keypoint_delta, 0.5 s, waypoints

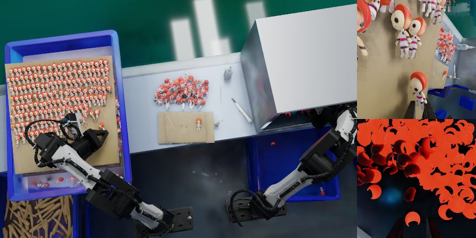R 478 1385 363, -40 82 42, 74 1 67, 26. L -249 1278 252, 54 65 54, 60 -74 29, 10. Camera 1413, 0 97 23, 100 0 0

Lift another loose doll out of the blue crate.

R500500500503500503496499497 L503501503505501496497509490
